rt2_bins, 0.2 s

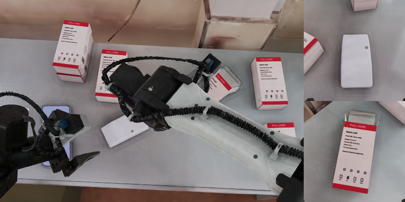R 294 -83 139, 43 -39 -81, -67 -74 0, 94. L 208 147 94, 38 -72 -58, -88 -47 1, 85. Camera 57 -6 801, 32 1 -95, 3 -100 0

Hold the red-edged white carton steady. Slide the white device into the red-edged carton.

0 136 124 109 126 123 115 0 135 117 120 127 124 128 27
